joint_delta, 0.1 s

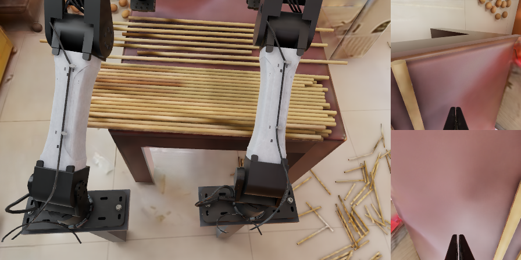R joints -10 147 132 -49 -3 86, 592 -271 44, 43 -2 -90, -90 8 -43, 4. L joints -13 149 132 -41 -3 -97, 610 49 36, 51 -7 -86, 85 -8 51, 2. Camera -124 -36 608, 46 -6 -89, -5 -100 4

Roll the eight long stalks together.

R506530515497509502499 L497521508511485494499
